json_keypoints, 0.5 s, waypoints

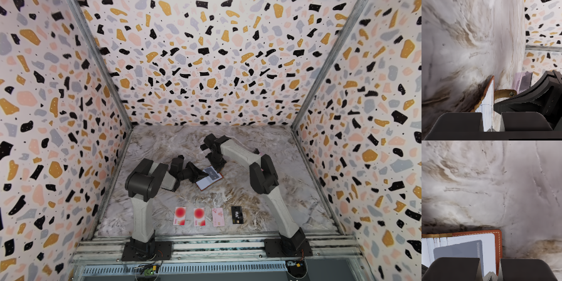R 378 -16 19, 13 11 -99, 52 -85 -2, 0. L 351 48 32, 47 -79 -39, 22 -33 92, 0. Camera -133 61 883, 66 -4 -75, -3 -100 3
{"right": {"points": [362.7, -28.9, 137.3, 373.2, -7.3, 19.3, 383.7, -24.4, 18.8]}, "left": {"points": [293.7, 142.2, 79.7, 352.8, 44.3, 41.8, 348.4, 50.9, 23.1]}}

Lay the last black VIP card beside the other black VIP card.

{"right": {"points": [365.6, -29.9, 138.6, 378.3, -9.3, 20.7, 388.9, -26.2, 20.5]}, "left": {"points": [295.2, 140.9, 79.3, 355.1, 43.7, 40.9, 350.8, 50.4, 22.5]}}
